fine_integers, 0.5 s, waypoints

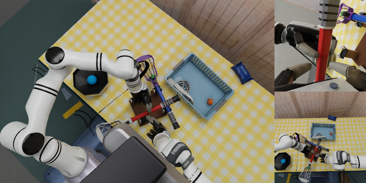R 323 9 201, 31 92 -24, 22 -31 -92, 32, tips -10 73 129, -9 128 136, -15 89 80, -33 88 75, -52 93 72. L 343 28 194, -43 -87 -24, 31 10 -94, 20, tips -7 79 128, -5 124 135, 5 90 80, 22 91 75, 41 97 72. Camera 210 -18 1110, 17 16 -97, 67 -74 0
32342,884,20140,-18320,84,-4492,3208,-1022,7290,12868,-890,12816,13550,-1549,8870,8038,-3332,8786,7544,-5236,9332,7222,34342,2773,19380,-8064,-22281,18456,2032,-686,7882,12785,-478,12408,13550,459,9032,8003,2241,9119,7519,4102,9726,7225

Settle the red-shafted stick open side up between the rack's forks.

33560,1189,21635,-17364,-120,-3905,3767,-1023,7350,12853,-888,12753,13533,-1548,8870,8035,-3327,8787,7528,-5236,9332,7222,34180,4587,18551,-3803,-24615,20347,0,-685,7879,12786,-478,12386,13541,458,9032,8002,2241,9119,7519,4101,9726,7225
